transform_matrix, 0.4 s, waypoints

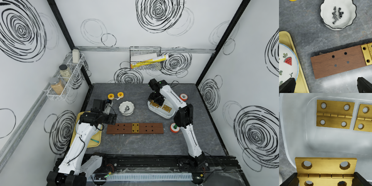R 431 -75 105, 10 2 -100, -49 -87 -6, 77. L 249 262 199, 49 -12 -86, -22 -98 1, 89. Camera -122 74 900, 64 -2 -77, 0 -100 2
right matrix: 0.869 -0.485 0.098 0.431 -0.489 -0.872 0.019 -0.075 0.076 -0.065 -0.995 0.105; gripper: 0.077
left matrix: 0.844 -0.220 0.490 0.249 -0.184 -0.975 -0.122 0.262 0.504 0.012 -0.863 0.199; gripper: 0.089

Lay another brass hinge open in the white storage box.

right matrix: 0.841 -0.529 0.112 0.438 -0.533 -0.846 0.005 -0.088 0.093 -0.064 -0.994 0.115; gripper: 0.071
left gripper: 0.090
